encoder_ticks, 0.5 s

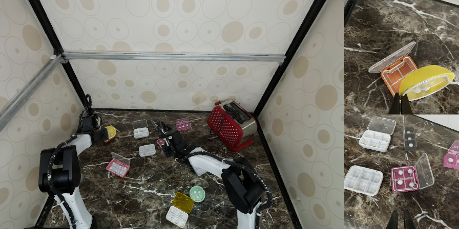R joints 39 112 76 -8 9 8, 412 15 108, 64 34 -69, 48 -88 1, 11. L joints 10 112 72 -11 3 -5, 490 390 71, 63 7 -77, 22 -97 9, 3. Camera -89 -8 900, 67 0 -74, 2 -100 1
2490,3317,2909,1952,2153,2134,11,2166,3324,2866,1928,2080,1996,3

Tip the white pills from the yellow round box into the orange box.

2490,3317,2909,1952,2153,2134,10,2164,3332,2865,1978,2079,2011,0
